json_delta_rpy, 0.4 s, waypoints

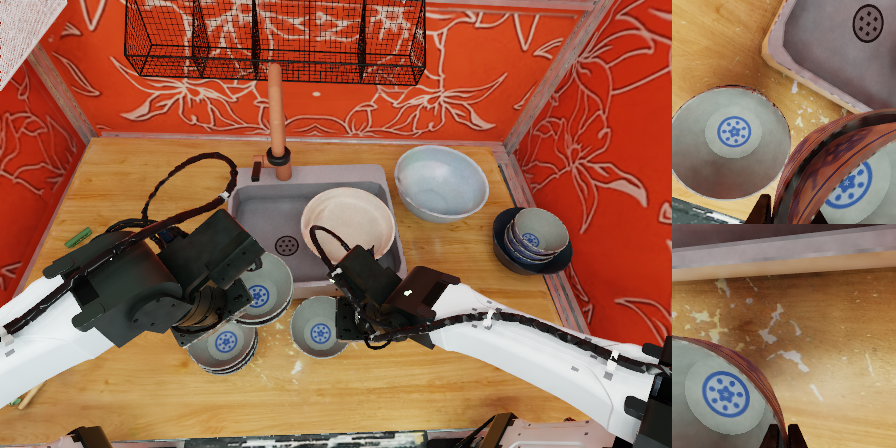R 210 -77 82, 21 21 -96, 2 -98 -21, 6. L 204 122 193, 31 -8 -95, 50 -83 24, 17. Camera 0 0 717, 56 -7 -83, -3 -100 7

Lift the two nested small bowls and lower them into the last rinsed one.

{"right": {"position": {"x": -3.9, "y": 7.2, "z": -20.5}, "rotation": {"roll": -0.7, "pitch": -0.4, "yaw": -2.3}, "grip": 0.00}, "left": {"position": {"x": 4.2, "y": -5.2, "z": 4.3}, "rotation": {"roll": -1.5, "pitch": -1.5, "yaw": 0.0}, "grip": 0.00}}
